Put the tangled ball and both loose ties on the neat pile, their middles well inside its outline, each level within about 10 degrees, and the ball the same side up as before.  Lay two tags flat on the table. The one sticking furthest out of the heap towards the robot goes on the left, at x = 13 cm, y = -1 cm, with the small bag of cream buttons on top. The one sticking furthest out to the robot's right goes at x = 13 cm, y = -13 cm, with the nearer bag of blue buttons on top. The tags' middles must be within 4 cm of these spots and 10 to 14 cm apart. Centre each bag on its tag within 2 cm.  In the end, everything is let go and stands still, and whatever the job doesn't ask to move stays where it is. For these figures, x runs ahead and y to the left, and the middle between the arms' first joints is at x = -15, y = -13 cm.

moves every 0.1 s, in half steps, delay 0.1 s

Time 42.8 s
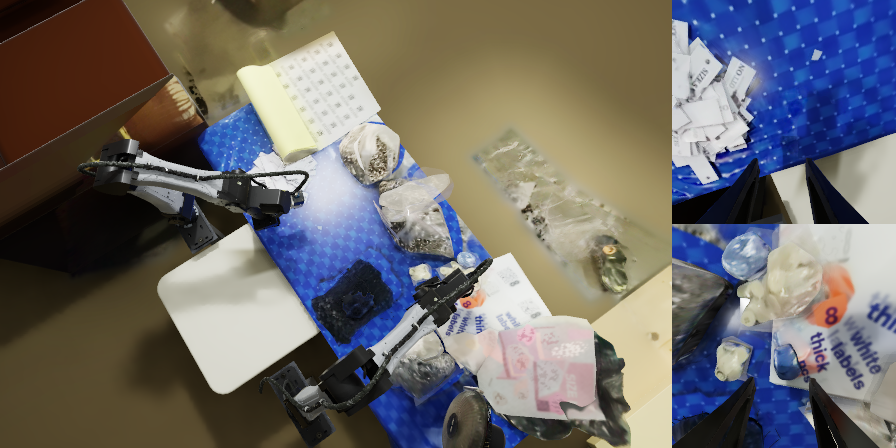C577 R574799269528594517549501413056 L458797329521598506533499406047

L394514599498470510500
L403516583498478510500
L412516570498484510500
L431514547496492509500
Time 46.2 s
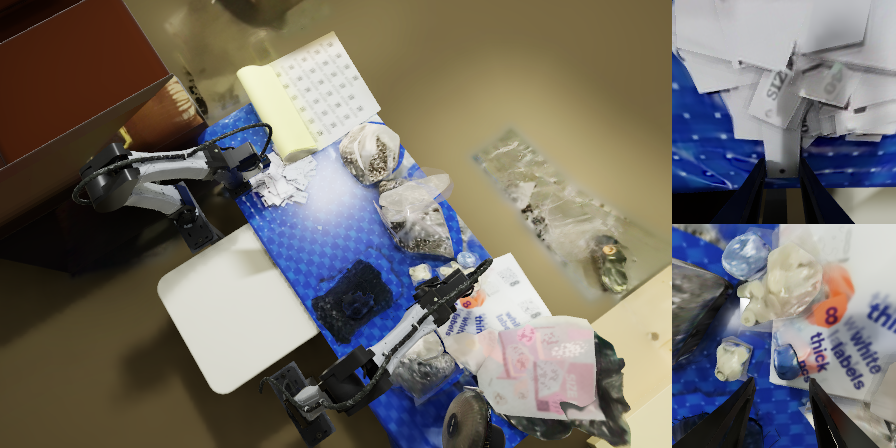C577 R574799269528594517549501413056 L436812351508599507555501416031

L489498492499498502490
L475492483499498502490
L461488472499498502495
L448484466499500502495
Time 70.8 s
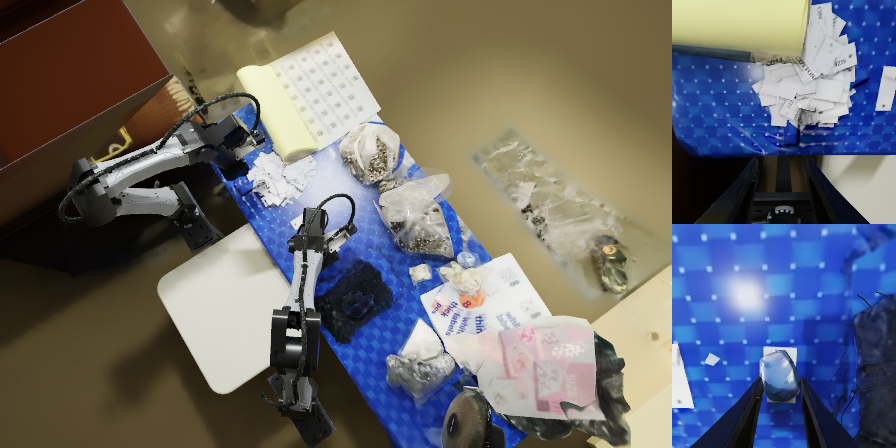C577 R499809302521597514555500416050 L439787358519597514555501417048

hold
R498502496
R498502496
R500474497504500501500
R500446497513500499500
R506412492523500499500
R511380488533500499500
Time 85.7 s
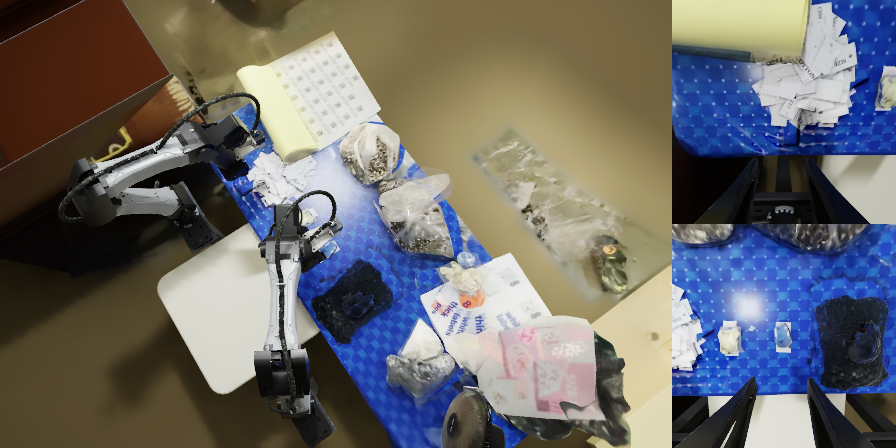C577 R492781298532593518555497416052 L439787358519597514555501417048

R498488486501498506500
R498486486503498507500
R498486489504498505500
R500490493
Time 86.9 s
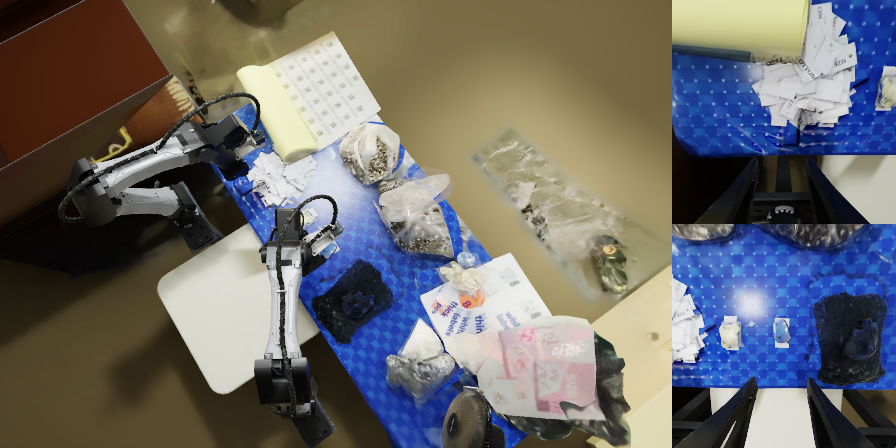C577 R491779296529594519556500417052 L439787358519597514555501417048

hold
hold
hold
hold
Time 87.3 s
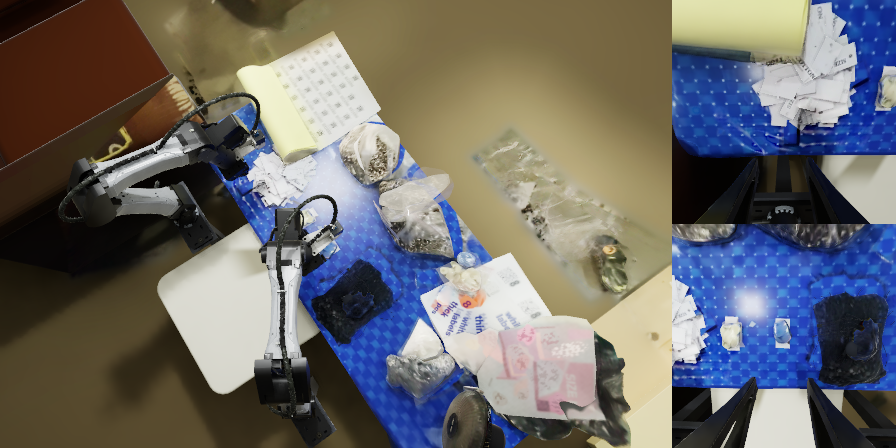C577 R491778297529594520556500417052 L439787358519597514555501417048

hold
hold
hold
hold
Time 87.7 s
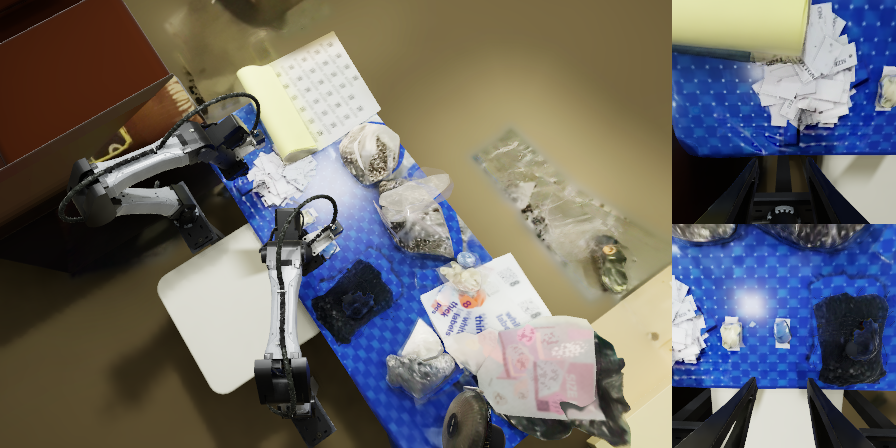C577 R491778297529594520556500417052 L439787358519597514555501417048

done
